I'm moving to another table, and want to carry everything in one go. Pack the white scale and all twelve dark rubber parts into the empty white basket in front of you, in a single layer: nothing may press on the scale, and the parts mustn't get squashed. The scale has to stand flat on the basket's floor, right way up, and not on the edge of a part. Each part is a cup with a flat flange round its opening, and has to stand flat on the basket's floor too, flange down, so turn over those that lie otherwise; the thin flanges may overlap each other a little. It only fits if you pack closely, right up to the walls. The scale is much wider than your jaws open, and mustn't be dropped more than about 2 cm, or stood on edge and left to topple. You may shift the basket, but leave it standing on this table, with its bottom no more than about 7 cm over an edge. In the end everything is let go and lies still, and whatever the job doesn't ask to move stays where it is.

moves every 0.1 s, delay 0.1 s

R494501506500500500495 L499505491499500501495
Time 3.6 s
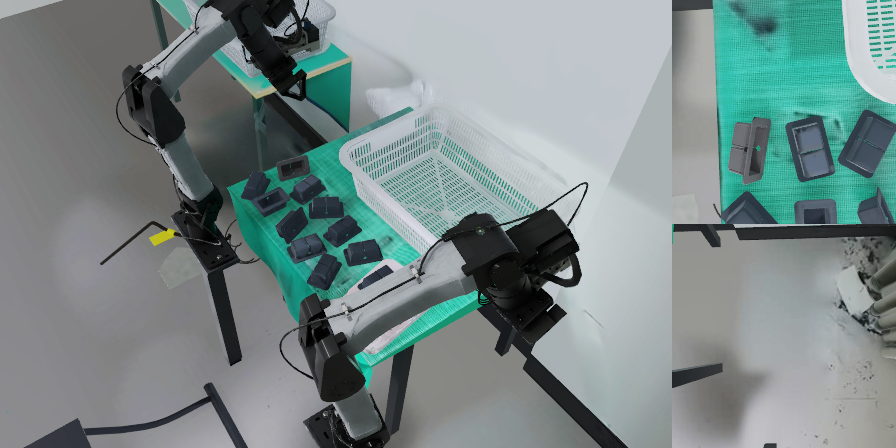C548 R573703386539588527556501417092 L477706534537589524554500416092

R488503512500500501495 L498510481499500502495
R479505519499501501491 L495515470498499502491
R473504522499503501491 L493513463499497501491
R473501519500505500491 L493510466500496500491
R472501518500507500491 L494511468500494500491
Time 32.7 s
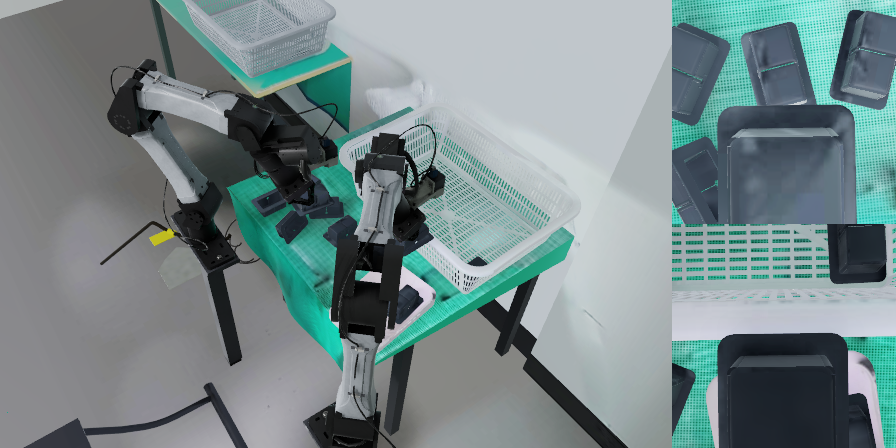C548 R539736454536590524559499419033 L486739482538590520547500412034

R533479518505498496500 L527481522502499498500
R539480521506499496500 L533483526502499499500
R531482516505499496500 L526484518
R530482515504499496500 L528485518501501497500
R533481517505499496500 L532485521502500497500
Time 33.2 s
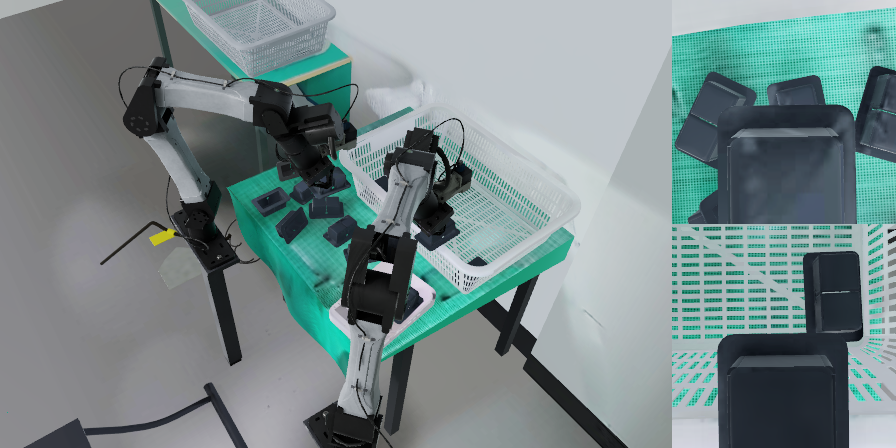C548 R553736459537590524559497419033 L495736492535591523551502414034

R539481520505499495500 L538487526502499497500
R531482514504499496500 L529488519502500497500
R531482515504499495500 L528487520502500497500
R533480517505499495500 L532486522502500496500
R539480519504499495500 L538486528502499496500
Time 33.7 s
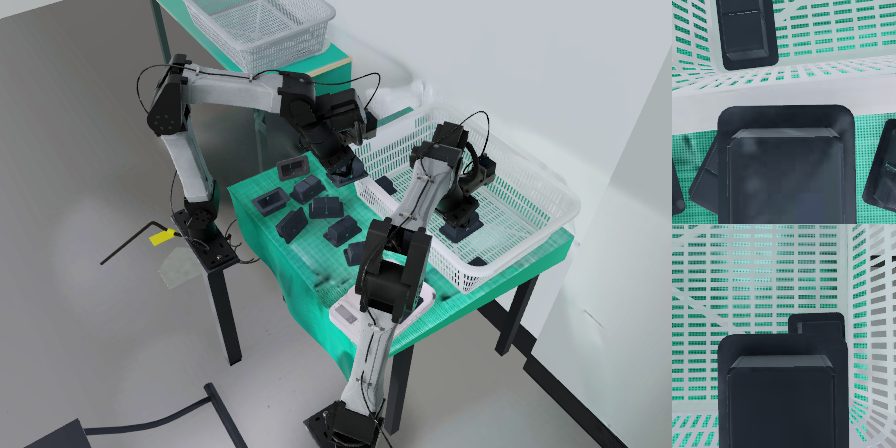C548 R566736464539589525560497420033 L506736501532591524552504415034

R531482513503499496500 L529488521502500497500
R525493511501499497500 L529487520502500497500
R522500510500499498500 L533486522502500497500
R524506512499499498500 L538487528502499497500
R519503508 L527490521502499498500
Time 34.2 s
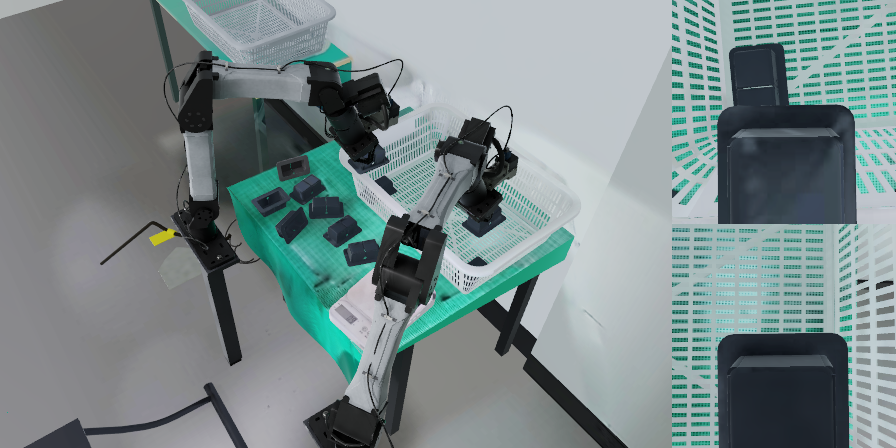C548 R579739469540589524560495420033 L519735511532591526554505416034

R514509505499500499500 L526490521502499499500
R509512504499501499500 L529488523503499498500
R508519506498501499500 L536488528503498498500
R507515505 L525491522502498499500
R511514503 L523500519503498499500
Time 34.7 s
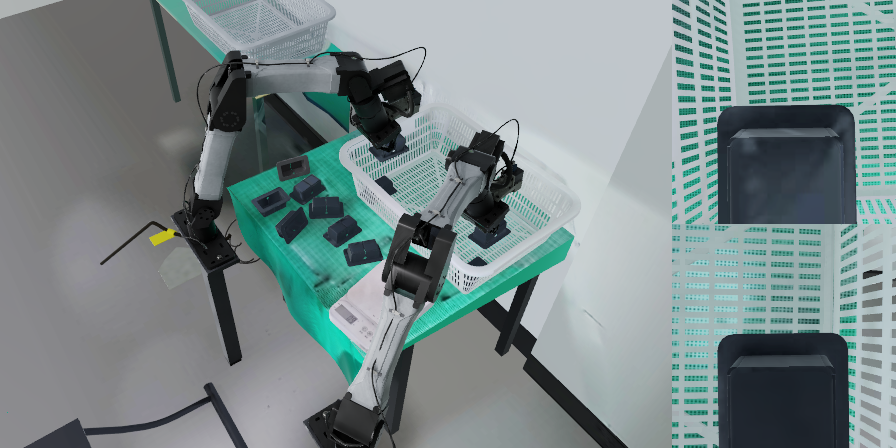C548 R583751471537591518561491421033 L531736521530591528556507417034

R515512502 L523508519503498499500
R517515500 L525514521503497499500
R511511498 L520523519504496499500
R504504499 L513525514504497499500
R500495502 L506524510504497499500
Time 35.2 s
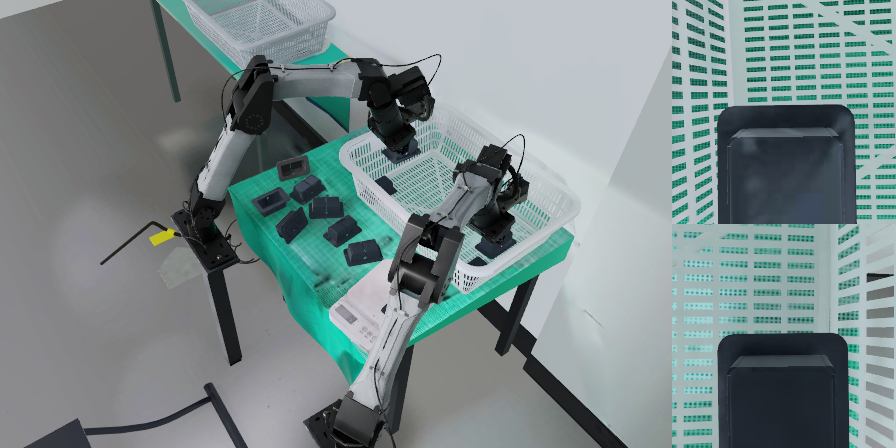C548 R588759471538591518560490421033 L539745528528591529557508418034

R500492503 L499527508503497502500
R500492503 L497520507503497503500
R500491503 L499516509503497502500
R500492502 L502512510503498500500
R501492501 L501512511503498500500
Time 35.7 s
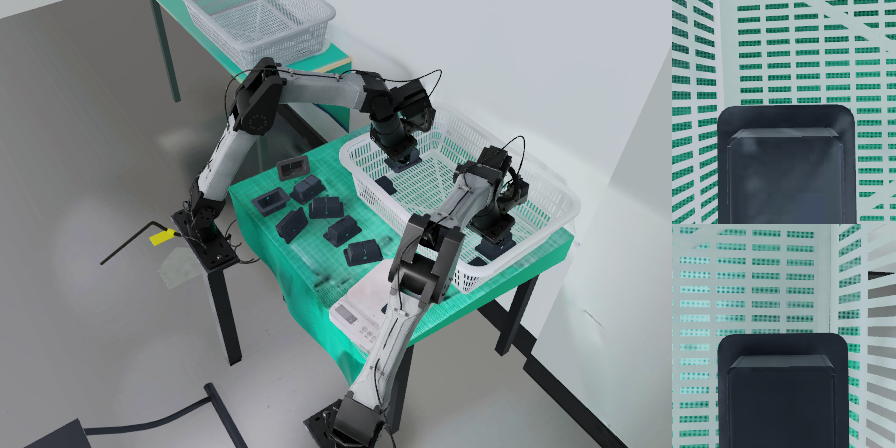C548 R588760471538591517560490421033 L540753529528591530558509419034

R501492501 L499513510503498502500
R501492500 L500511509502498502500
R501492500 L501510508502498501500
R501493500 L502508508503499500500
R501493500 L502507508
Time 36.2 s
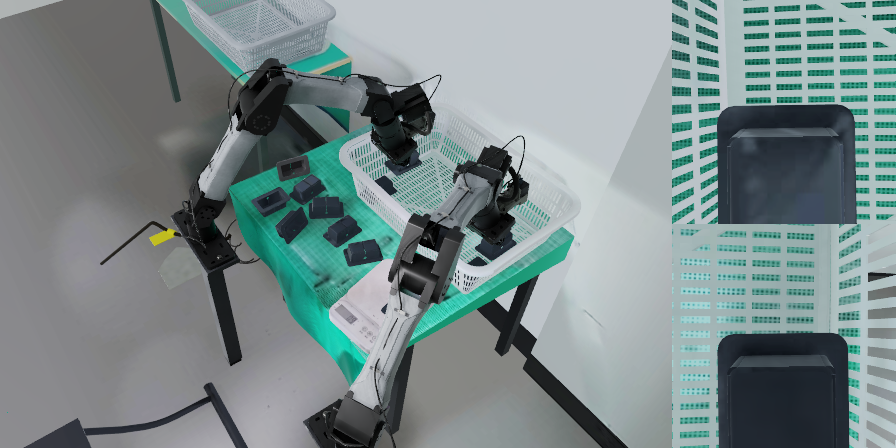C548 R589760471538591518560490421033 L541757532528591530559509420034

R501493501 L500507506
R500493501 L499506505
R500494501 L499504503
R500494501 L500502503
R500494501 L500502503
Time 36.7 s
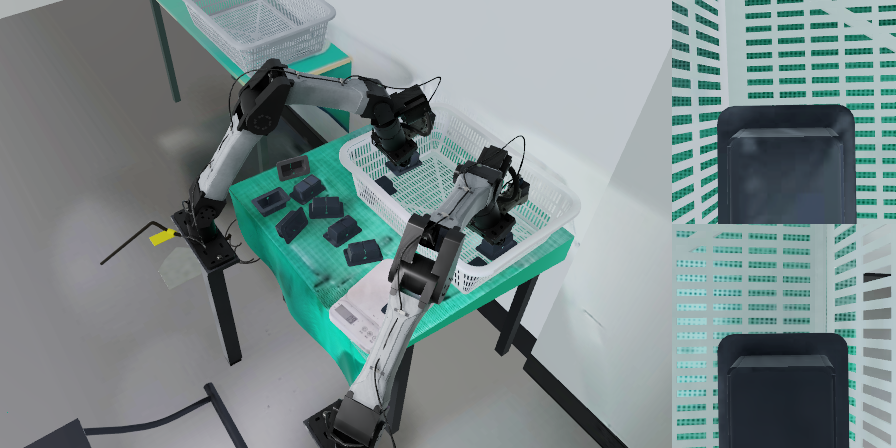C548 R589760471539591517560490420033 L541759533528591531558510419034

R500494501 L500502503
R500494501 L500501503
R500495501 L499501502
R500497501
hold
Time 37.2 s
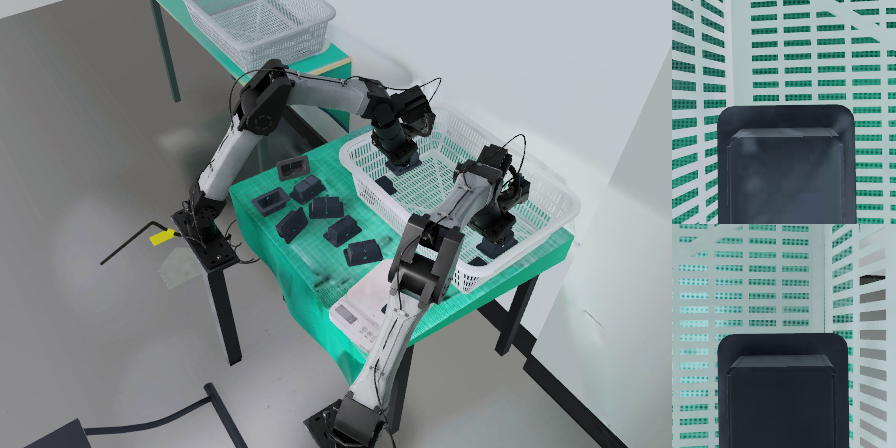C548 R589758471539590518559490420033 L541759533527591532559511420034

hold
hold
hold
R505508505 L504509503
R509516509 L507519507
R509525508 L506526507
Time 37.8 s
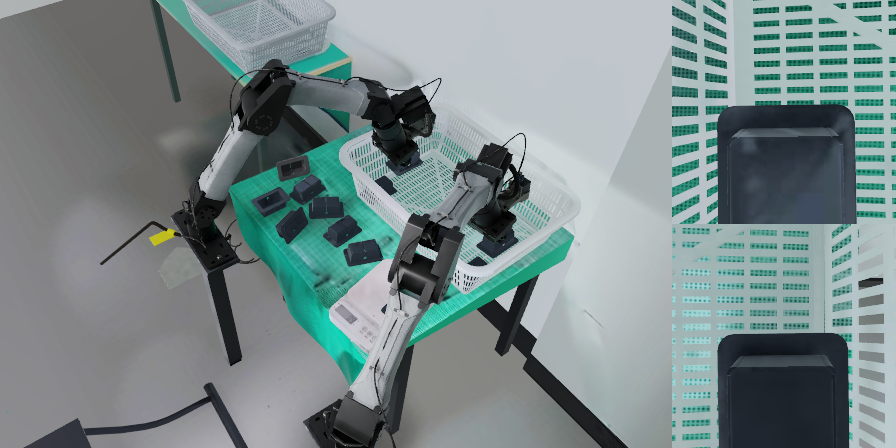C548 R589757472540589519559491420033 L542760534528590533559511420034

R507540504497500502500 L501528506
R505552497494500504500 L499523506
R504557494492500505500 L500519506
R503558491491500505500 L500517506
R503559491491499505500 L500518505
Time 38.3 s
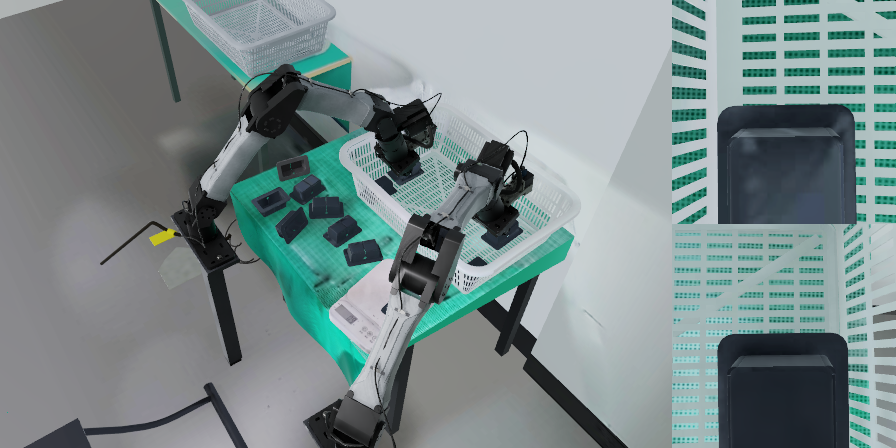C548 R592757476543587525559494420033 L543771537527590534560511421034

R502554489491499505500 L499512503
R500548488491499505500 L499506501
R500543488491499505500
R500541489492499505500
R500541489492499505500
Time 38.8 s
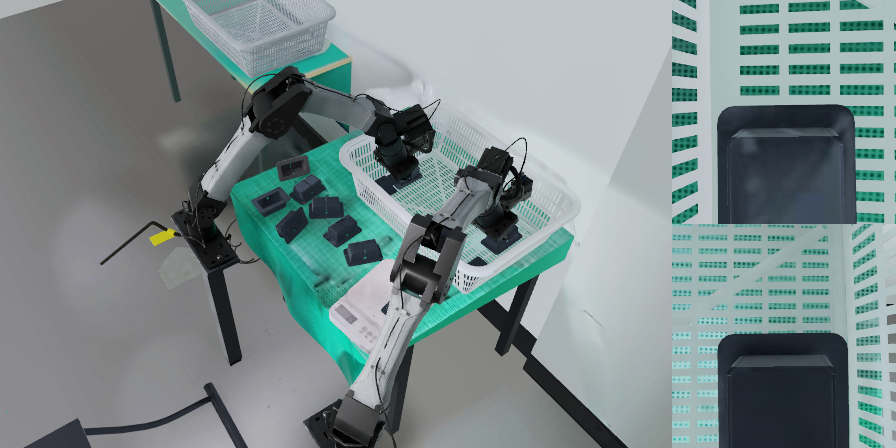C548 R593761476543587524559493419033 L543774537527590534560512421034

R499541489492499505500
R499536490493499505500
R498523494495499503500
R498507499499499501514 L501499499499501499514
R499498501501499500514 L501499500500501499514
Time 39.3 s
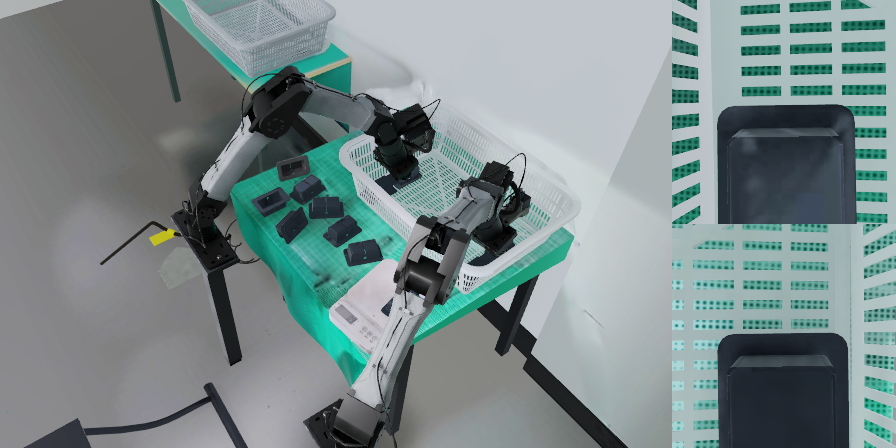C548 R593772473540590518559490420035 L543775538527590533559512420036

R499498501501500501508 L500499500500500499508
R499496501
R500495502
R500495501
R501486502502500498500 L502488501501500497500
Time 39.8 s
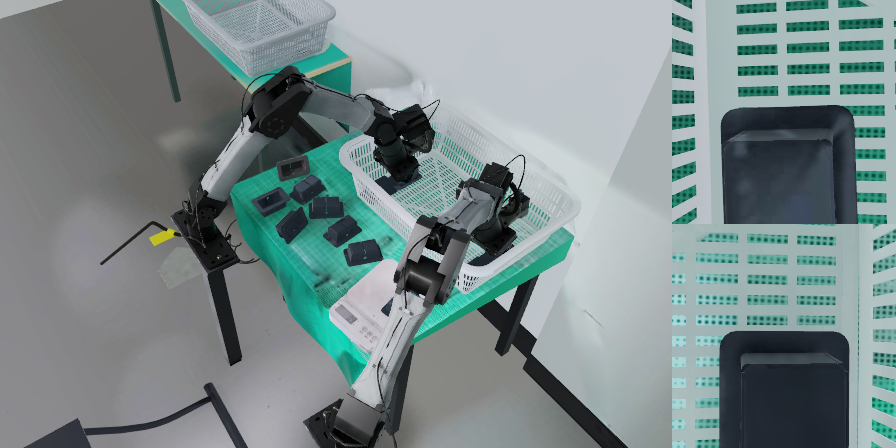C548 R592773473539590518560490421046 L543775538527591533559511420047

R502477503504500497500 L504479501501500495500
R503461504506500496500 L505462501503500492500
R503446505509500494500 L506445502504500489500
R497430501512500492500 L501432494505501486500
R491420497514499491500 L494427485504503486500
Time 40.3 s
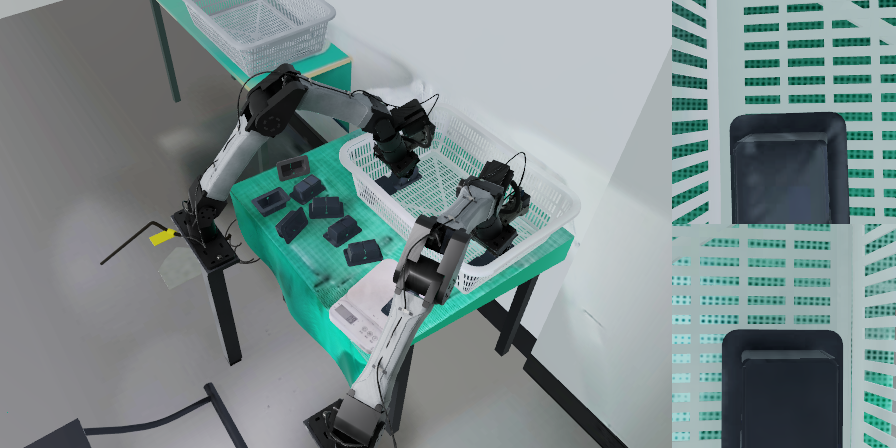C548 R592768473540590520560491420046 L544769538532589534559510420047

R481432488511499493505 L486441474503505489505
R474451483508498495505 L483456468502506492505
R468468480505498496500 L482468462501507495500
R473480487503498497500 L489478470501506497500
R474478487503498497500 L488476472501506496500
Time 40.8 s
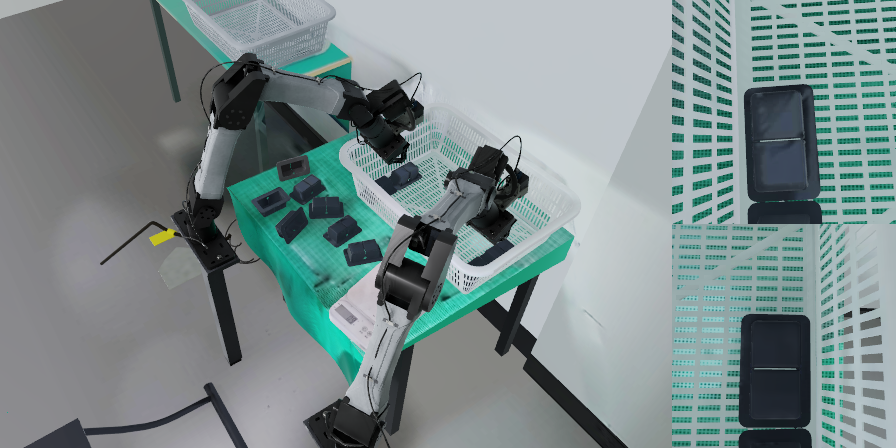C548 R585749467545584531561496421050 L537751529542584535556506418051

R474473484504499496500 L484474469500506496500
R470469479505499496500 L480470464500507496500
R477470486506500496500 L486473471501506496500
R477471485506500496500 L484478470501505496500
R475475482505500496500 L480484467500506497500
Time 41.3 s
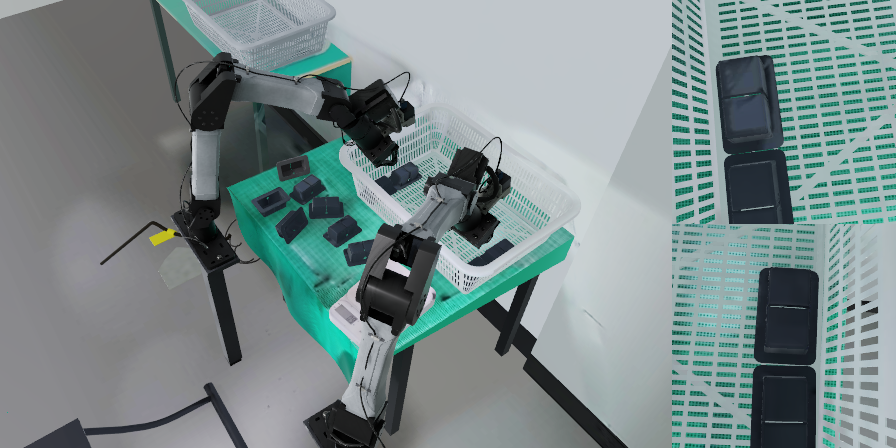C548 R575742460545582535564497424050 L531744519548582532550504414051

R469476478504500496500 L476483462500506497500
R478477485505500496500 L482482472500504496500
R477479484505501496500 L481486472500503496500
R474485479504501496500 L478494470500503497500
R467487475504500496500 L474497464500504497500
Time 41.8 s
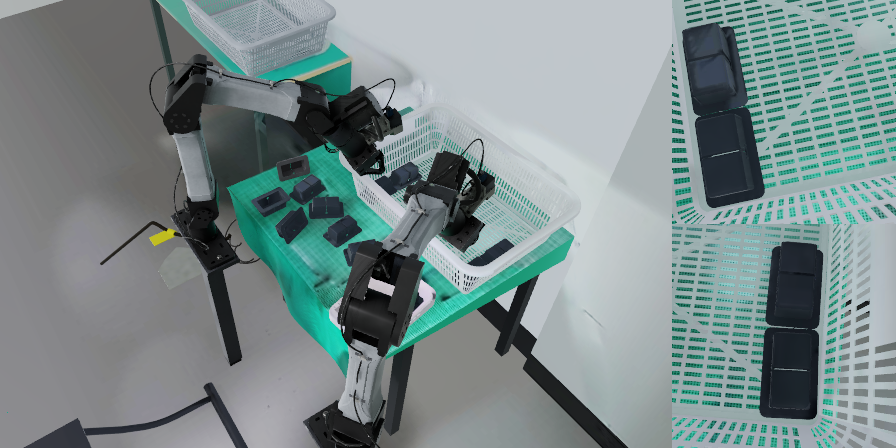C548 R565736453546580539567498426050 L523740507552581527542503409051

R477486482505501496500 L482494474501502497500
R479489482505502496500 L483497476501501496500
R476496479505502496500 L481504475501501496500
R469501474504501497500 L476509469501502496500
R478497481504502497500 L484503478501500496500
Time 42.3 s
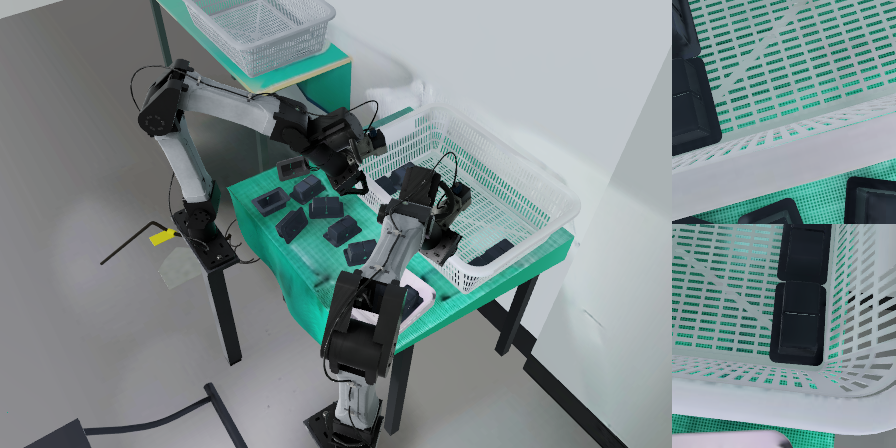C548 R553735445546578542569498428050 L514743494555580523535502406051

R479499482505502497500 L484503479501500495500
R477506480504502497500 L483506477501500495500
R471510475504502497500 L477511471501501496500
R481504482504503497500 L484506481500499496500
R482504482505503497500 L486508483500499495500
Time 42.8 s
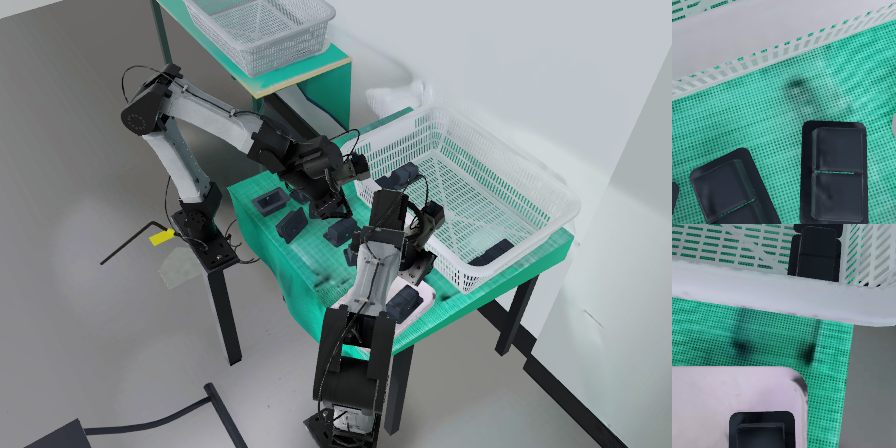C548 R541738437546576546572498430050 L506749482558579519528502404051

R478507479505503497500 L486511480501500494500
R472511474505502497500 L481517474501502495500
R483506482505503497500 L487511484501500497500
R486509483505504497500 L496511494500498496500
R485513483504504497500 L503512499500498495500
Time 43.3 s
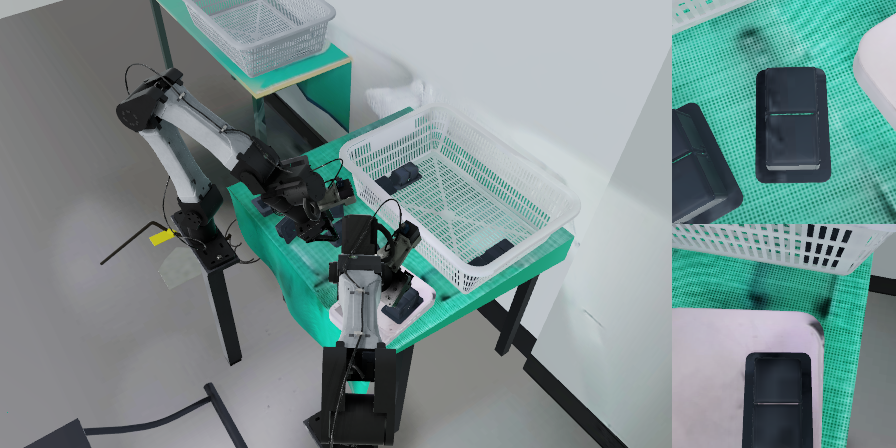C548 R531742429547573550574499432050 L500756474562577516523501403051

R482514482504503497500 L501518499501500497500
R487510485505504497500 L499520499
R494505489505505497500 L499513500
R501506494505505497500 L499506500
R504508497505504498500
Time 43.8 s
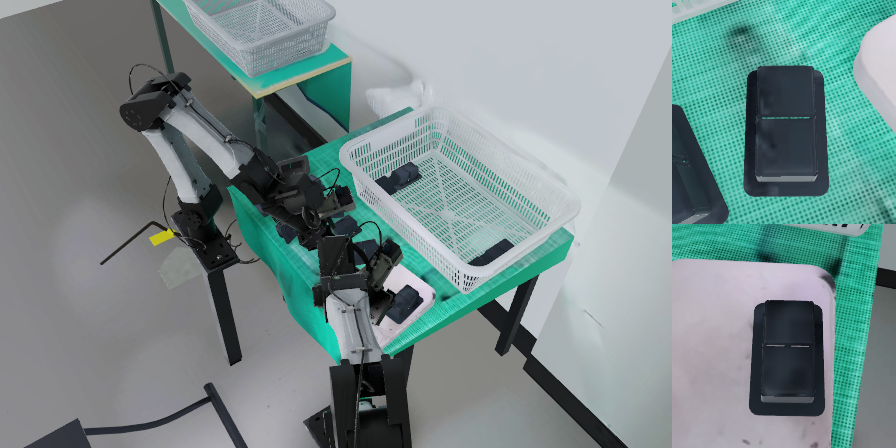C548 R524748424547571552574499433050 L501762473564575515524499403051

R504510498503503498500
R504509498502502498500
R504508498502502498500
R504509497501502497500
R504510497501502497500
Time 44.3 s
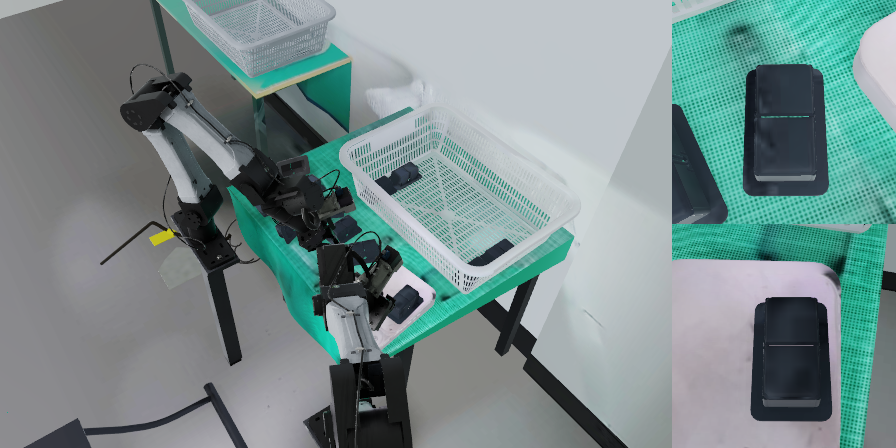C548 R524752424548570554574501433050 L501762473564575516524500403051

R504509498501502497500
R504507497500501497500
R504505497499501497500
R503503497499501497500
R503502498500502497500
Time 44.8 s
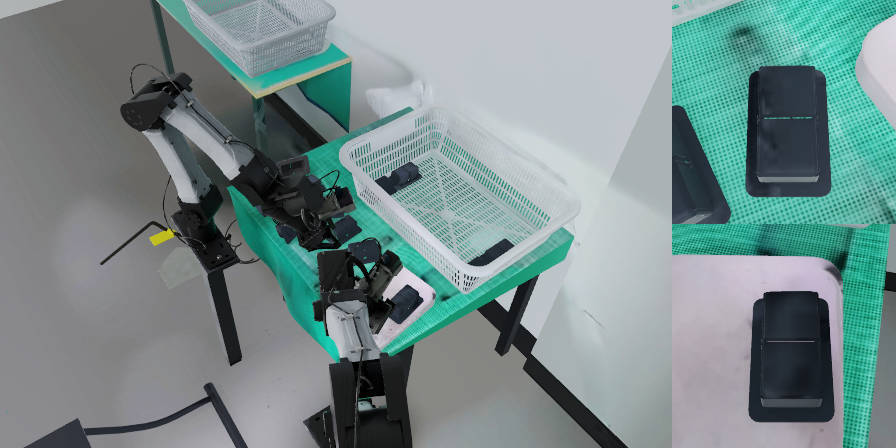C548 R524754424548569554574502432050 L501762473564575517524501403051

R504502498500502497500
R503502498500501497500
R502502498
R501501498
hold
hold
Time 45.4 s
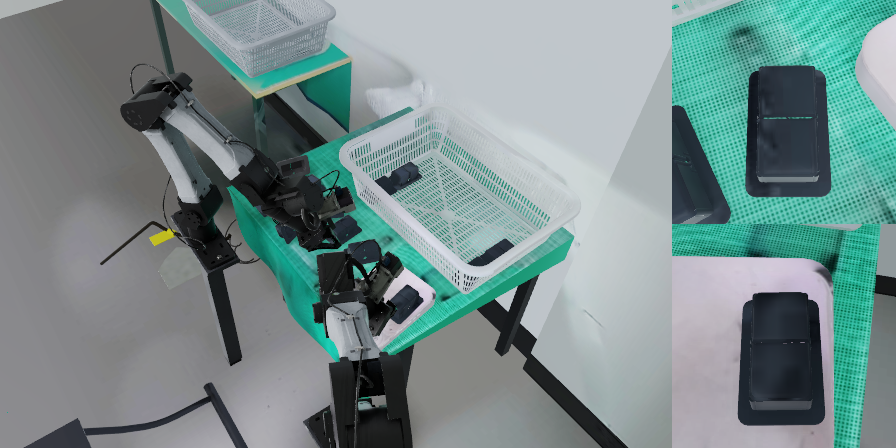C548 R525755424550568554573500431050 L501762473564575517524501403051

hold
hold
R505508507 L507509501
R510516513 L515517503
R515525514497499500500 L517526506
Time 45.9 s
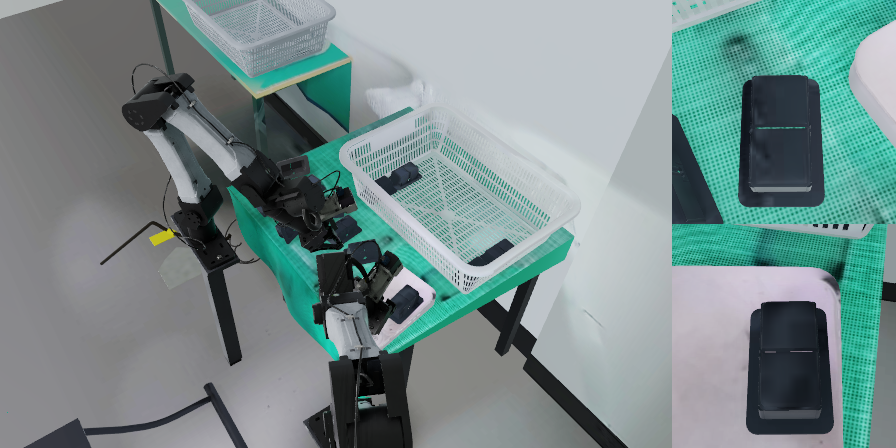C548 R525755426551565556573502431050 L503763472566573516524500403051

R516529512495498501500 L517530509501500503500
R514528513495497502500 L517528508500500503500
R513527513495497502500 L516527507500501503500
R510523510495497502500 L513520506499501503500
R507519507496497502500 L511515504
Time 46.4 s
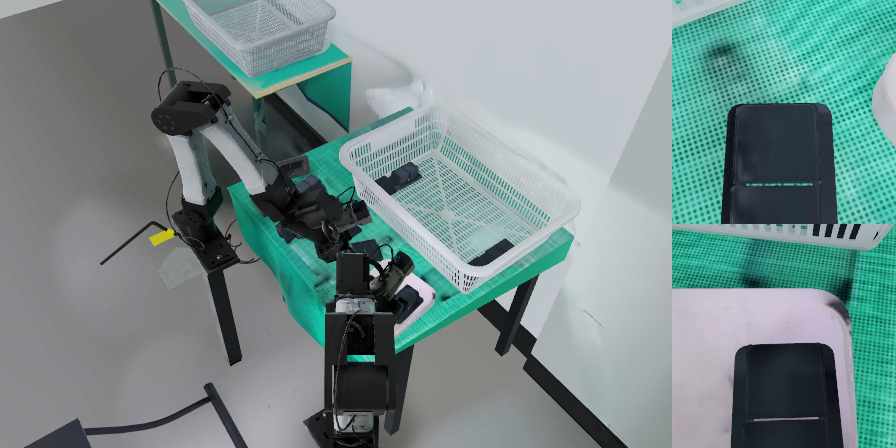C548 R532764433552565555572501430050 L511774475565574518524502403051

R505514506497497502500 L512509502
R504513506498498502500 L513505501
R503510503498498502495 L511500501498500499495
R501507501498498502495 L511496500498500498495
R500504500499499502491 L511493499498500498491
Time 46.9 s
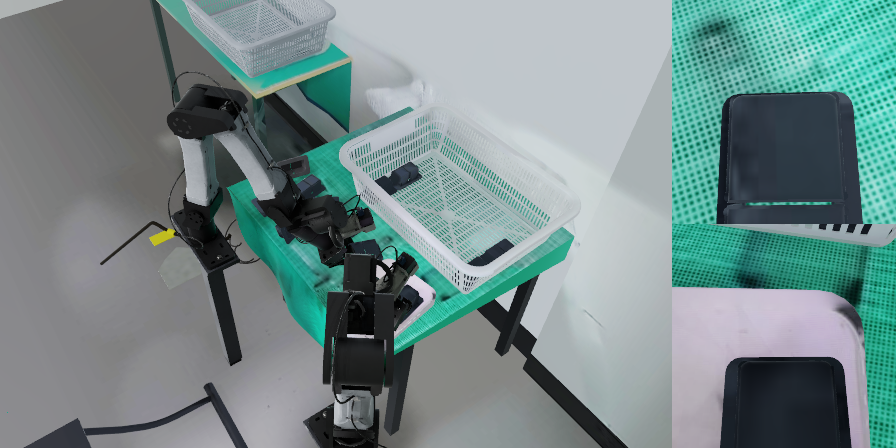C548 R535768435552566554573499432047 L512780476563576518523503403048

R500504501499499503491 L510494500498500498491
R500504500499499503491 L510493500497500498491
R500503501499499502491 L510493500497500498491
R499503501500499502491 L508494499498500498491
R499502501500499502491 L505496499499500499491
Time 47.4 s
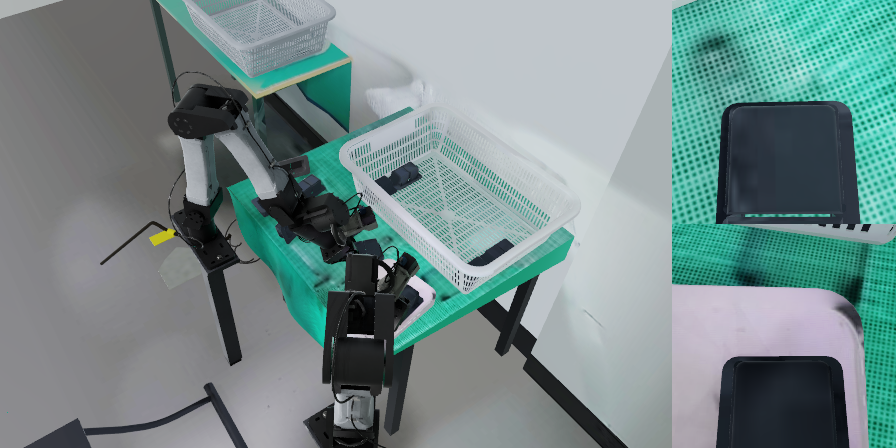C548 R535769435551567554573500432034 L513779476564575517523502403035

R499502500499499501495 L502498499499500500495
R499502500499500501495 L501499500500500500495
R500491503504500501495 L503488500499500497495
R500480505508500500506 L505477499498500493506
R502462504507500500500 L504459501498500493500
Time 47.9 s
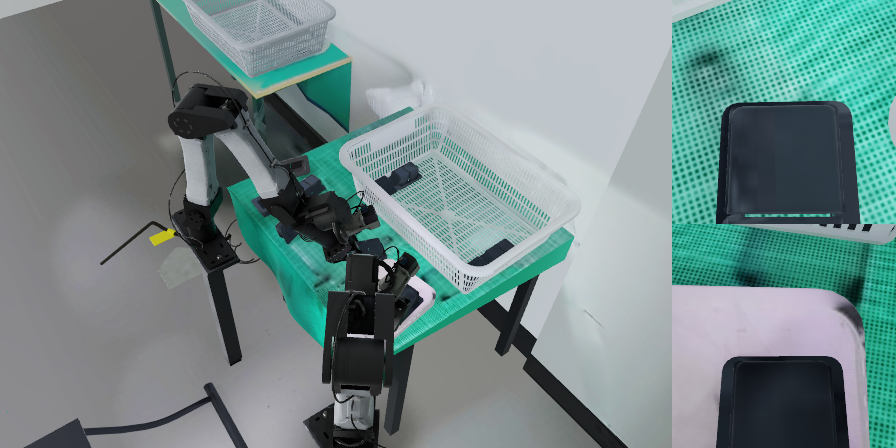C548 R535768435550567555573500432034 L515778476565575516523500403035

R504445503506500499500 L503444502499500494500
R506425508506502498500 L500431499500497496500
R505411515508503497500 L498425494500495496500
R511411519506504496500 L495422494501493496500
R518415521505505495500 L495421494501491495500
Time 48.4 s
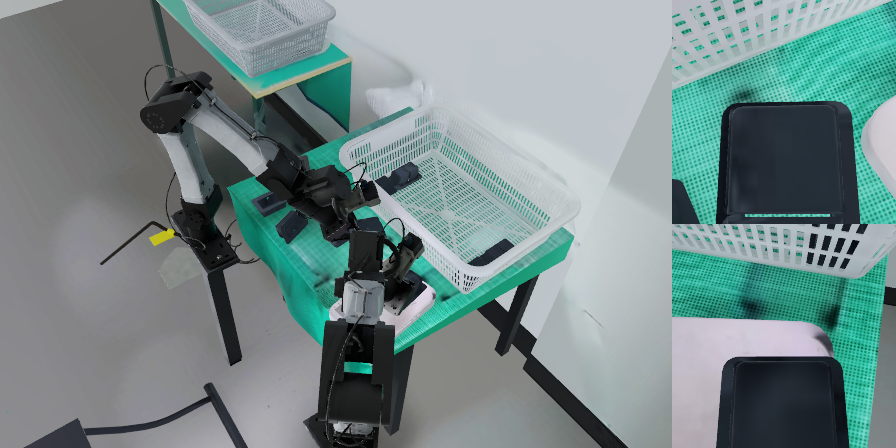C548 R535751434549571552574499432034 L513758476562576517524502403035

R528436525504506495500 L502434507501489495500
R535460527502505495500 L509447518501489495500
R537479526498504496500 L511460526502489497500
R524485518498502497500 L507475523502491498500
R523484521500501497500 L511488526502493500500
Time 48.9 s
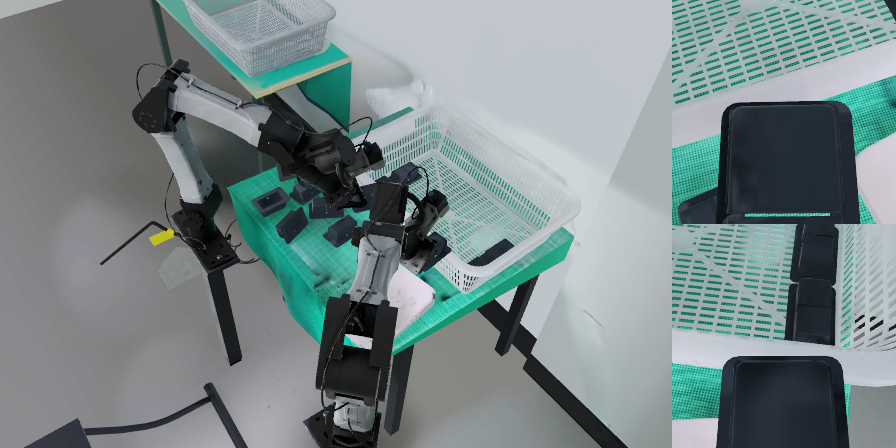C548 R547735444554570548569497427034 L515735479562575524533503406035

R527483524500501497500 L513497532503494502500
R534485528500502496500 L517498538503495503500
R525486522500501497500 L512498526502498502500
R524485522501500497500 L513498524502499502500
R528483526501501496500 L516498526502499502500
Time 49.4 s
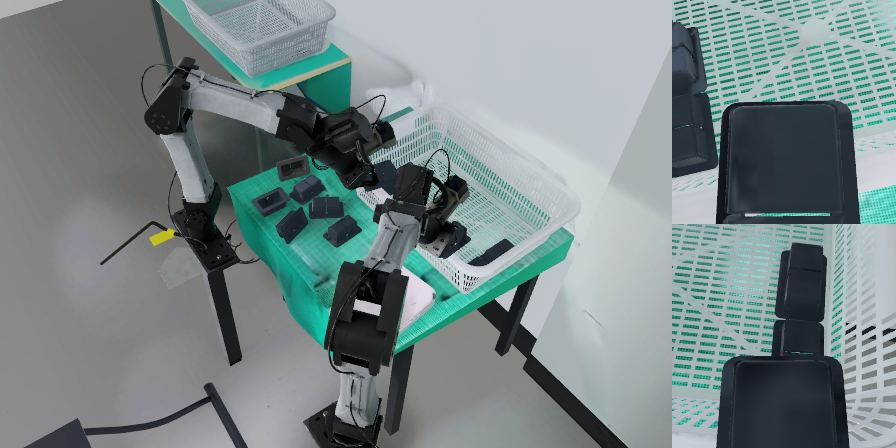C548 R557735452555571543567493426034 L521733492557576531542506410035

R534484529500502496500 L520498533502498502500
R525487521500501497500 L515499524
R525487521500501497500 L516498523501499501500
R528485524500501497500 L518497526501499501500
R535484529500502496500 L521497533502497501500
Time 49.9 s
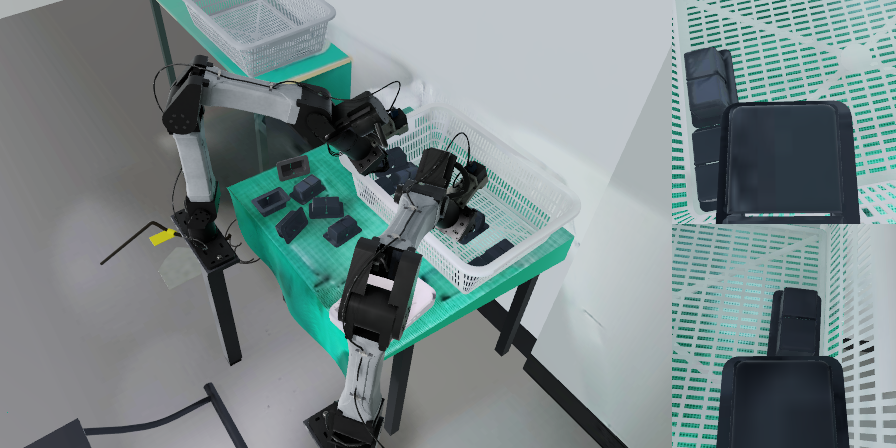C548 R568735461557572540566490426034 L528734504554577535546508412035

R526487521500502497500 L514499524
R525490520500502496500 L515499524502499501500
R528491523500502496500 L517497527501499501500
R534493527499502496500 L521497535502497502500
R526495519499502497500 L514500524
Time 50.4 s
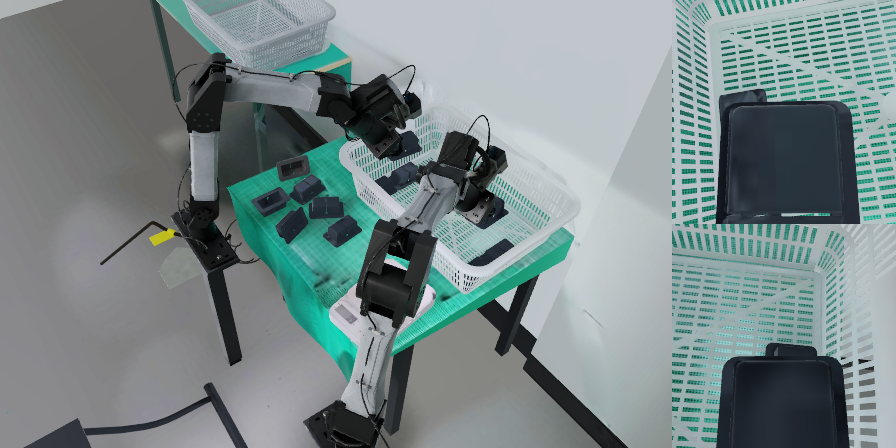C548 R580735471558572537564487425034 L535733517551577539550510414035

R524500518499502497500 L514505522501499503500
R525503520499502496500 L517507524501498503500
R530507524499503496500 L522508531501497502500
R523506515499503497500 L514508523501497503500
R523509512499503496500 L514514518501498503500
